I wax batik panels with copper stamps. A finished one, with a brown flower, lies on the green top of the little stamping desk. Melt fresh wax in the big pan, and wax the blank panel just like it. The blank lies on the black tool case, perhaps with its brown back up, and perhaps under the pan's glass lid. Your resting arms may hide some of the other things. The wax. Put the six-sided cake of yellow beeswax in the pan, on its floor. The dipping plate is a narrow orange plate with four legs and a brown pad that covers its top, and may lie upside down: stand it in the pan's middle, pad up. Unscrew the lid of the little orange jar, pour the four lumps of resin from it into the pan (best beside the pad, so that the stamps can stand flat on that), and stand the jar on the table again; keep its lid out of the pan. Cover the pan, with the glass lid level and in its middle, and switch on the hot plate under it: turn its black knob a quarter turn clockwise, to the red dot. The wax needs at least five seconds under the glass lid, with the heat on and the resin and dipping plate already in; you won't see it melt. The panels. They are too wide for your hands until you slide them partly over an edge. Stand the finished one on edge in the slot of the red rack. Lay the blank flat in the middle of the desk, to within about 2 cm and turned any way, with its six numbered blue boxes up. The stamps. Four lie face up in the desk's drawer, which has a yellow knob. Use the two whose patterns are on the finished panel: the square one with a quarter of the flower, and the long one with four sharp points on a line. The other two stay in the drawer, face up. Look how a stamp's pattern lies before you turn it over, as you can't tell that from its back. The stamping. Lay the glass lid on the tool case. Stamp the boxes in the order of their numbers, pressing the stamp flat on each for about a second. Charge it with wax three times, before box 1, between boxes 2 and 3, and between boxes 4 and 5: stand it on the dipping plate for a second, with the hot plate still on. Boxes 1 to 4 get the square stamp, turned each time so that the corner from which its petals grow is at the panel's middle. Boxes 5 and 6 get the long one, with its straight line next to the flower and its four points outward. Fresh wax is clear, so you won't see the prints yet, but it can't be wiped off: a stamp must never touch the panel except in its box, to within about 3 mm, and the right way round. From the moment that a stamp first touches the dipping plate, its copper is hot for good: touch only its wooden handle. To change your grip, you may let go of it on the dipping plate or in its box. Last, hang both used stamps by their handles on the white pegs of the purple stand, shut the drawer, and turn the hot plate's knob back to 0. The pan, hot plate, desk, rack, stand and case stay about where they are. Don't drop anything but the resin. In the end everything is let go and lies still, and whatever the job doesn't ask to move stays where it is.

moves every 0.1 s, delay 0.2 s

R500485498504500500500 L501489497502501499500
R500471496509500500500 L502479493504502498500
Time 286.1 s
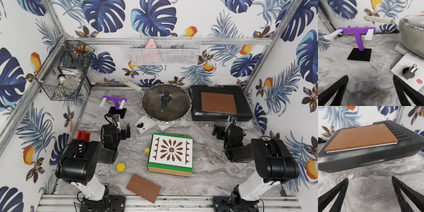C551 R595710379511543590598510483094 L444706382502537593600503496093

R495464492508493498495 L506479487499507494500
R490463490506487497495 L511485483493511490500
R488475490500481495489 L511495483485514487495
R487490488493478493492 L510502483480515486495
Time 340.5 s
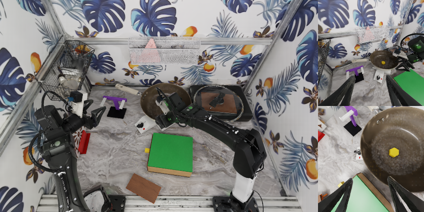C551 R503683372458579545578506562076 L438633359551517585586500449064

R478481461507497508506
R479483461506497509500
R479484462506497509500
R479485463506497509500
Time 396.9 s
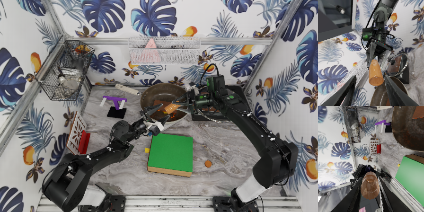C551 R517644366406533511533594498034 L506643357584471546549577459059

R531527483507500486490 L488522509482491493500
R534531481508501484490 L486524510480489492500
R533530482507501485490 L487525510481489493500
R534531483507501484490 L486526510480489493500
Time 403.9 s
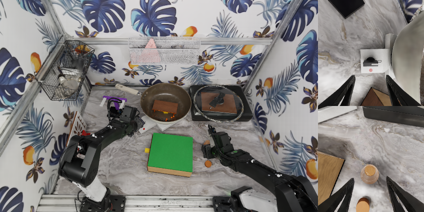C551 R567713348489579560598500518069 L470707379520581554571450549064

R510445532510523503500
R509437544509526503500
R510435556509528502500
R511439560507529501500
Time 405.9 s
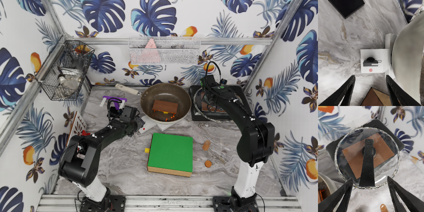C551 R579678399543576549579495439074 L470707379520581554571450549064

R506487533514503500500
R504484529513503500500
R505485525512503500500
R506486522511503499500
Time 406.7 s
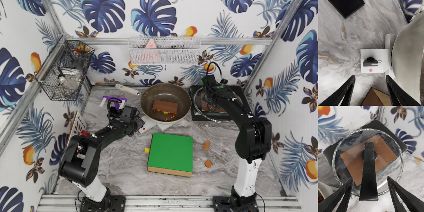C551 R582681403544575550577497437074 L470707379520581554571450549064

R506491517508502498500
R505490517509502498500
R505489517509502498500
R505489517509502498500
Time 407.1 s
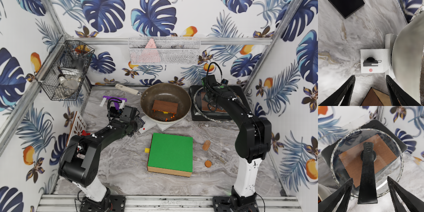C551 R583682403544575549577496436074 L470707379520581554571450549064

R505490516508502498500
R504490515508502498500
R503491512507502499500
R501490509506501500500
R500491506504501500500
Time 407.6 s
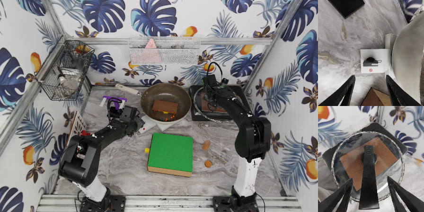C551 R584681406546573551576497436074 L470707379520581554571450549064

R500494503
R500497501
hold
R500502498
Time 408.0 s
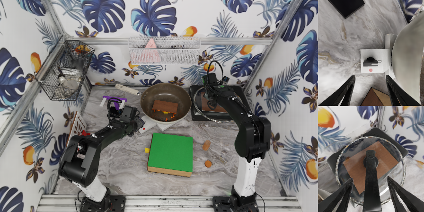C551 R584679408546570554576500435074 L470707379520581554571450549064

R500502498
R500502498
R500502498
R500502498
R500502498
R500502498
R500502498
R502506505500499500500
R503509511502499500500
R506516513
R507523513501499500500
R507524512
R506521513
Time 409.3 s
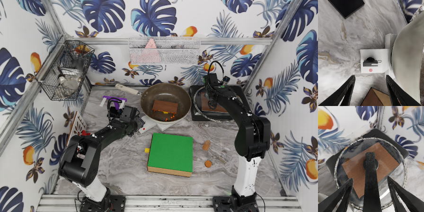C551 R586681410547569554575500434074 L470707379520581555571450549064

R503515510500498500500
R501511507499498501500
R498508504
R497505504
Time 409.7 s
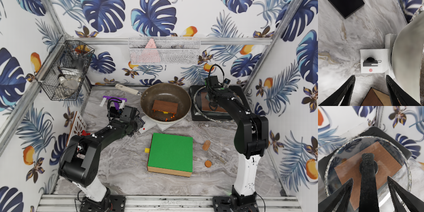C551 R589687412549569553574499433074 L470707379520581555571450549064

R496503503
R496502503
R496502503
R496502503
R497502503501498501460
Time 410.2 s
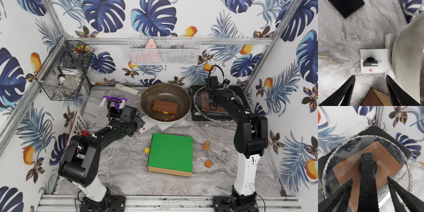C551 R590688412549570552574498433074 L470707379520581555571450549064

R498502503501499500460
R499502502500499500460
R499503501500500500465
R499503500500501501468
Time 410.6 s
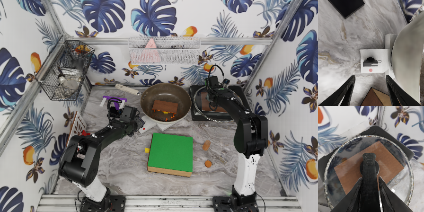C551 R589687413547570554576499435033 L470707379520581555571450549064

R499503500500501501468
R499503500500501501468
R500500501501501501490
R501497502
R502490503504501501490
R502483504505501502490
R503474504508502502490
R503465505510502502490
R503453505512502503490
R503442505515502504490
R503438505516501504490
R503435505517502504490
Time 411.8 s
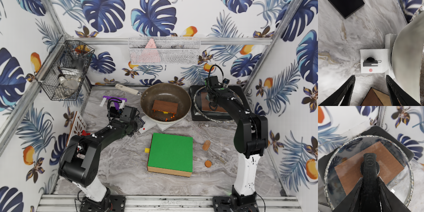C551 R589687413547570554576498435032 L470707379520581555571450549064

R503435505517502503490
R503435505517502503490
R503436505518502503490
R503436505518502503490
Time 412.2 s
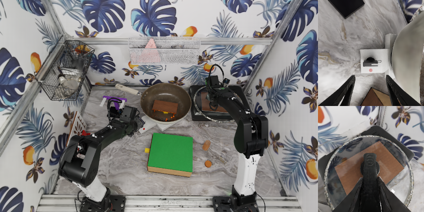C551 R589687413547571553576499435032 L470707379520581555571450549064

R503436505517502503490
R503437505517502503490
R502440506517502501490
R504444506517502499490
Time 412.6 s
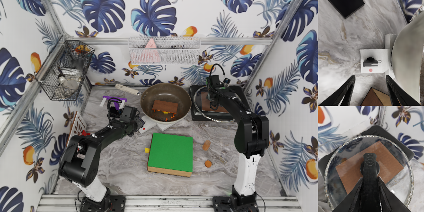C551 R589686412545572553576501435032 L470707379520581555571450549064

R505453506515502498490
R505465506512502498490
R504480507508502497490
R504494506504502497490
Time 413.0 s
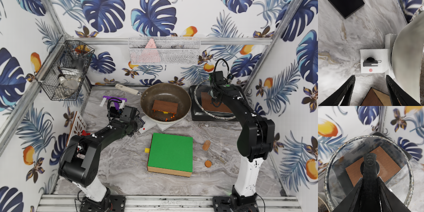C551 R589675412543568560576509436032 L470707379520581555571450549064

R503503504501501497490
R501506502
R500507502
R499508501
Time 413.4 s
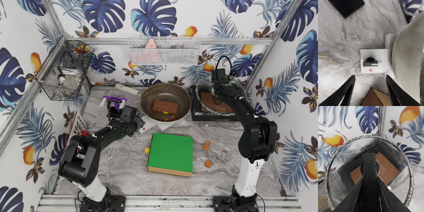C551 R590670414545563564575512435032 L470707379520581555571450549064

R499509501
R499509500
R500509500
R500510499
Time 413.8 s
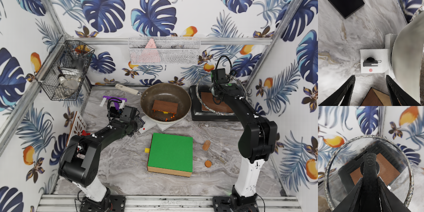C551 R590669414546562564575512435032 L470707379520581555571450549064

R500510499
R500509499
R500507500
R500504500
R500504500
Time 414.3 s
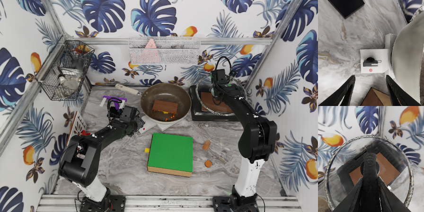C551 R590670414546562564575511435032 L470707379520581555571450549064

R488499497498494500490
R477493495497488499490
R466487491497484499490
R455479487498480500490
R455476486499481501490
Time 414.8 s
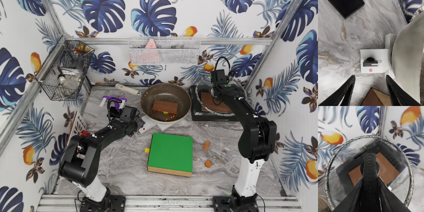C551 R589671414545562564577508437032 L470707379520581555571450549064

R454471483501480502490
R455466482502480503490
R462465482503483503490
R459465484503482503490
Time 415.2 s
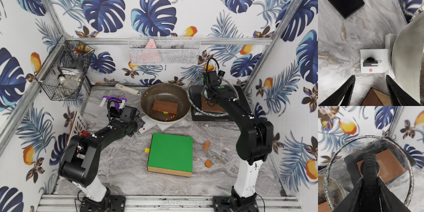C551 R576671412536564568587503451032 L470707379520581555571450549064

R455467484502481503490
R458470485502482503490
R454470485502480504490
R452467485503480504490
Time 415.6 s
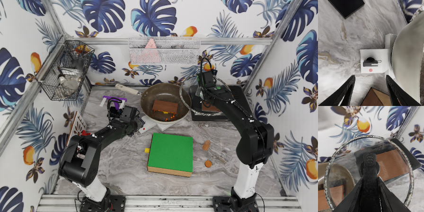C551 R565667410527563572593502463032 L470707379520581555571450549064

R456466486503481505490
R453464487504480505490
R450462488504479506490
R454461490505481506490
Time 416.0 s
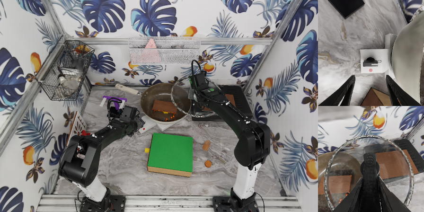C551 R553668407517565574598499478032 L470707379520581555571450549064

R450463491505480506490
R447469491504479506490
R451474492503480505490
R447481494502477505490
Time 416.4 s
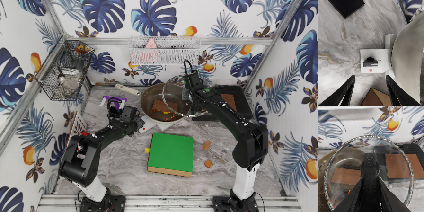C551 R541664405506564577600499493032 L470707379520581555571450549064

R444487496501476505490
R447491497501477505490
R448495498501476505490
R451495498502476506490
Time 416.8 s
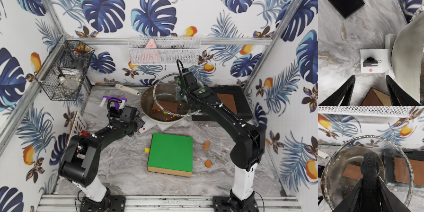C551 R529661404495563577600497509032 L470707379520581555571450549064

R456490501503478507490
R465489503503483508490
R472489503503488508490
R476488502503490508490
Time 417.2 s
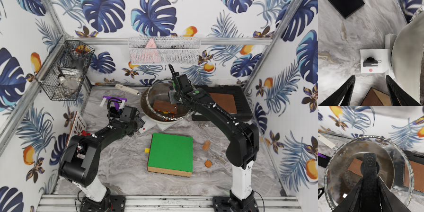C551 R521668403486567573597495524032 L470707379520581555571450549064

R478488502503492508490
R479489502502492509490
R479491501502492508490
R479493501501492508490
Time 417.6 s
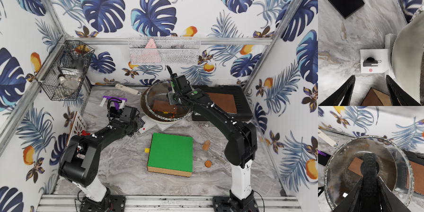C551 R520670404484567572596494527032 L470707379520581555571450549064

R479495501500493508490
R479495501500493508490
R480492500501493508490
R480488499501493509490
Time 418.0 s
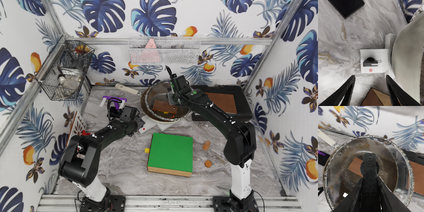C551 R520671404485568572596493527032 L470707379520581555571450549064

R481485499502493509490
R481484499502493509490
R481484499502493509490
R482485499502493509490
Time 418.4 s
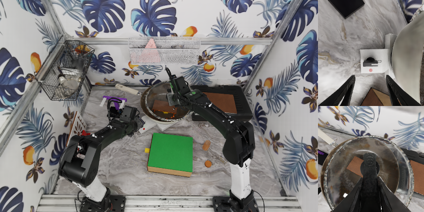C551 R519673404485569571596493527032 L470707379520581555571450549064

R484486499502494508490
R487487499502495506490
R492488499501497504490
R496490499501498503490
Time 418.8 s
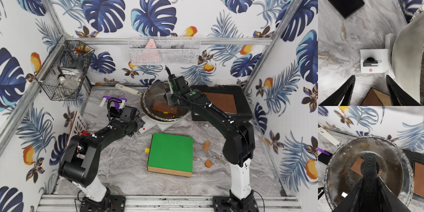C551 R516672405479567571595498531032 L470707379520581555571450549064

R499492500
R502498500
R503499499
R503499499
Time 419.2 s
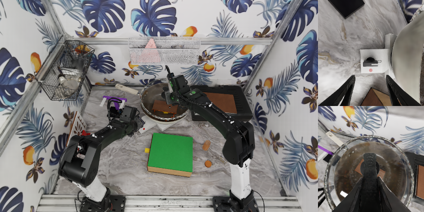C551 R514669405474566571594501533032 L470707379520581555571450549064

R503499499
R503499499
R503499499
R503499499
R502499499
R502500499
R502500499
R501504500499501499490 L502504509502499500500
R499509500498500498490 L504508518504499499500
R498513501498500498490 L506517523503499499500
R498517503497500497490 L507521525
R498516504497500497490 L505517519502499500500
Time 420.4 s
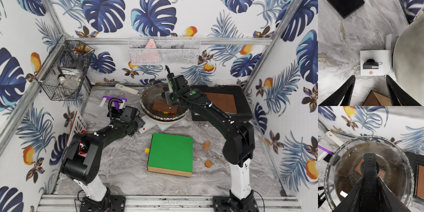C551 R514670404475566571594501533032 L471710381520581555571450549064

R498516504497501497490 L503512512501499500500
R498519504497501497490 L501503508
R497523505497501497490 L502498507
R497527505496500496490 L501497506
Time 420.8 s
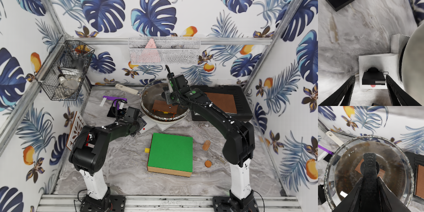C551 R514669404475566571594501533032 L472717385519582554571451550064

R497530505496500496490 L501498504
R497532506495500496490 L501499503501500500468
R496532506495501496490 L501499503501500500468
R496531507495501496490 L501499503500500500484
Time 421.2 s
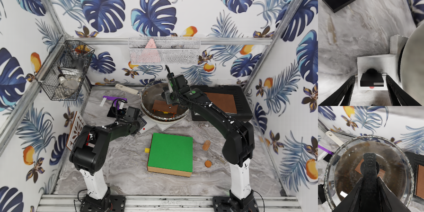C551 R514670404475567570594500533032 L472717386519582554571450550056

R496528508496500496490 L499500501500500501493
R497524506497500497490 L499500501500500501493
R498520505497500497490 L499500501500500501493
R498518504497501497490
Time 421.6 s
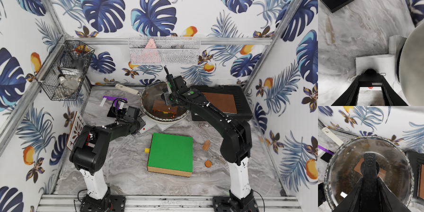C551 R513673405476568569594500533032 L472717386520581555571449550040

R498518504497501497490
R498519504497501497490 L501498503504507502490
R499520503497500497490 L503496505508514504490
R501517501497500497490 L504495505512521507490
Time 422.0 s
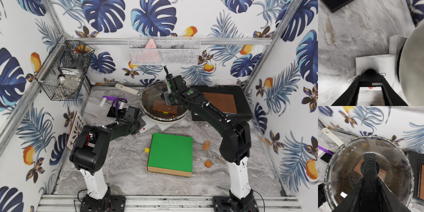C551 R513673406476568569594500533032 L472717386520581555571450550040

R501509500 L505495505515526508490
R501506499 L506495503516528509490
R501506499 L506495502517529510490
R502506499 L507495501517529510490
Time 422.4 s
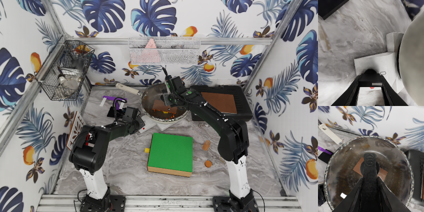C551 R513676407477570568594500533032 L472717387524579556579450536040

R501506499 L507495500517530510490
R501506499 L507495499517530510490
R501506499 L507495499517530510490
R502506499 L507495498517530510490
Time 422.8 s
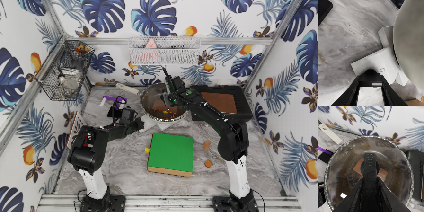C551 R513676407477569568594500533032 L472717387532575558588454512040

R502506499 L508495497517530510490
R502506499 L508496497517530510490
R501506499 L508496496517531510490
R501505499 L507497495517531510490
